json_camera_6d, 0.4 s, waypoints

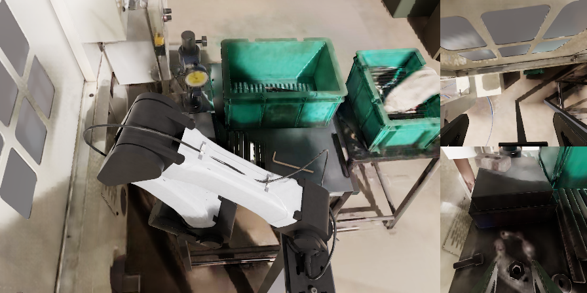R -50 81 835, -8 -47 88, 100 -3 7, 38. L -120 354 131, -50 46 73, 2 -84 54, 92. Camera 776, 1 -54 -84
{"right": {"position": [-0.050, 0.081, 0.835], "rotation": [0.009, -0.883, -0.470, 0.997, -0.029, 0.073], "gripper": 0.038}, "left": {"position": [-0.120, 0.354, 0.131], "rotation": [-0.867, -0.280, -0.412, 0.015, -0.842, 0.540], "gripper": 0.092}}

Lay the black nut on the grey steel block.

{"right": {"position": [-0.048, 0.088, 0.852], "rotation": [-0.010, -0.890, -0.456, 0.998, -0.036, 0.049], "gripper": 0.037}, "left": {"position": [-0.120, 0.354, 0.131], "rotation": [-0.866, -0.281, -0.413, 0.015, -0.842, 0.540], "gripper": 0.092}}
